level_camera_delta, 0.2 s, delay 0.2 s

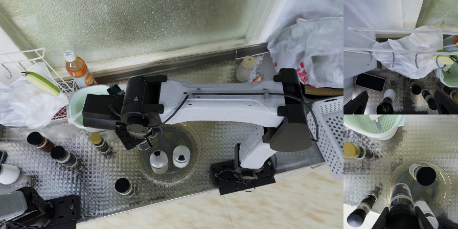R -88 563 223, -15 96 24, 81 -2 58, 37. L -488 443 291, -11 89 44, 98 1 21, 95. Camera 742, 0 90 44, 100 0 0

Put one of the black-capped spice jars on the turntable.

R496560498500499502463 L500500500500500500501
